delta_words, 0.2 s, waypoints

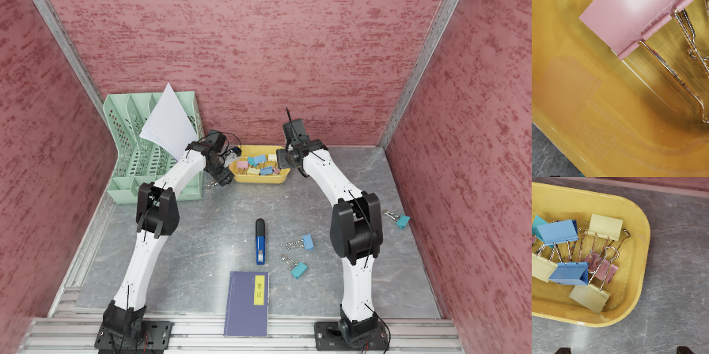R 85 716 636, -10 79 60, 99 0 15, 60. L -171 859 678, 13 93 34, 67 17 -72, 73. Camera 886, 0 79 61, 100 0 0

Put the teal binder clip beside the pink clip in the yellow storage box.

R right 0 tipaway 0 open 1 L left 1 down 3 tipaway 0 close 40
